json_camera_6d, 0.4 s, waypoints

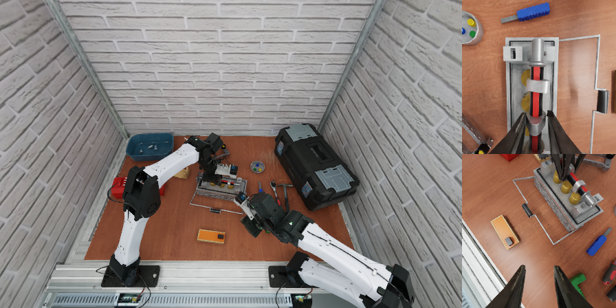R 56 240 760, -46 18 87, 67 -57 47, 39. L -52 120 906, 34 62 70, -21 78 -59, 24. Camera 886, 1 -64 -77
{"right": {"position": [0.056, 0.240, 0.760], "rotation": [-0.580, -0.802, -0.142, 0.674, -0.570, 0.470], "gripper": 0.039}, "left": {"position": [-0.052, 0.120, 0.906], "rotation": [0.918, -0.052, -0.393, -0.209, 0.780, -0.590], "gripper": 0.024}}

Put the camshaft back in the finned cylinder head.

{"right": {"position": [0.055, 0.240, 0.759], "rotation": [-0.579, -0.803, -0.143, 0.674, -0.570, 0.470], "gripper": 0.040}, "left": {"position": [-0.047, 0.111, 0.909], "rotation": [0.915, -0.057, -0.398, -0.190, 0.811, -0.554], "gripper": 0.000}}
